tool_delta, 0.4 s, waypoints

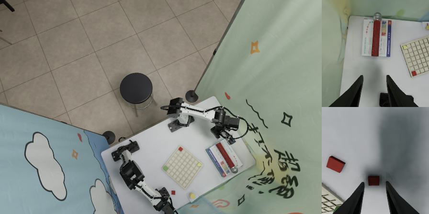R 2 1335 -264, 2 100 -1, -85 1 -53, 45. L 379 1160 112, 25 88 -41, -85 -1 -53, 50. Camera 1358, 0 97 25, 100 0 0

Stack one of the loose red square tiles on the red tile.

R496500513499495500501 L500500500500500500499
